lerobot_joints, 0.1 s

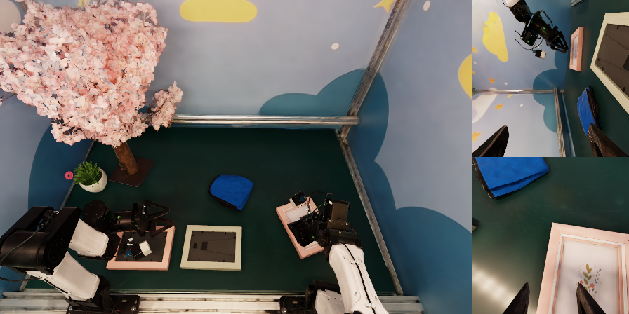R joints -11 53 24 -28 -26 -32, 240 -275 78, 57 34 -75, 50 -87 -1, 48. L joints -2 94 11 89 81 83, 220 132 156, 12 -99 0, -1 0 -100, 83. Camera -130 -75 868, 64 0 -77, 1 -100 0
{"right_j1.pos": -10.5, "right_j2.pos": 52.6, "right_j3.pos": 24.4, "right_j4.pos": -28.2, "right_j5.pos": -25.6, "right_j6.pos": -31.8, "right_grip.pos": 52, "left_j1.pos": -1.8, "left_j2.pos": 93.8, "left_j3.pos": 10.9, "left_j4.pos": 89.3, "left_j5.pos": 81.5, "left_j6.pos": 83.3, "left_grip.pos": 89}

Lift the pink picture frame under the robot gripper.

{"right_j1.pos": -9.5, "right_j2.pos": 53.5, "right_j3.pos": 19.9, "right_j4.pos": -20.9, "right_j5.pos": -22.6, "right_j6.pos": -27.3, "right_grip.pos": 52, "left_j1.pos": -1.8, "left_j2.pos": 93.8, "left_j3.pos": 10.9, "left_j4.pos": 89.3, "left_j5.pos": 81.5, "left_j6.pos": 83.3, "left_grip.pos": 90}
